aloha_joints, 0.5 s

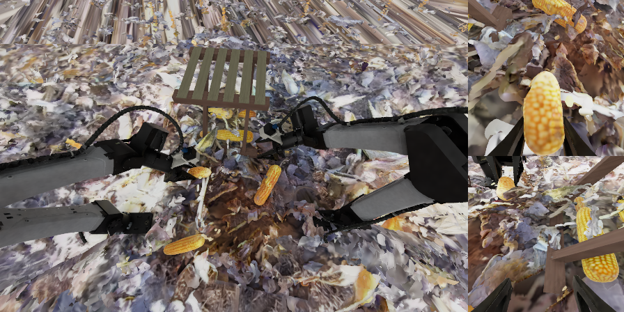R joints 27 98 45 0 -52 -42, 257 -107 81, -3 87 -49, 100 1 -6, 69. L joints -36 76 35 -21 38 37, 162 141 79, -7 -71 -70, -99 -6 15, 41. Camera -34 -1 621, 44 -1 -90, -1 -100 1
[-0.636, 1.323, 0.618, -0.374, 0.658, 0.643, 0.44, 0.476, 1.708, 0.785, -0.002, -0.910, -0.740, 0.74]

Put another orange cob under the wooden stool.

[-0.400, 1.439, 0.754, -0.508, 0.789, 0.910, 0.00, 0.727, 1.545, 0.599, 0.169, -0.759, -0.507, 0.75]
